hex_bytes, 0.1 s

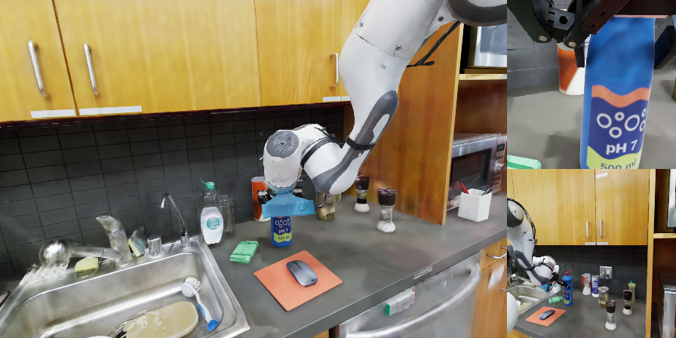R 64 295 777, 2 68 73, 100 -1 -1, 65. Camera 441, -2 21 98, 100 8 0

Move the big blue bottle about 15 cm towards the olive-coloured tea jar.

7F980D7F6800800800BAF
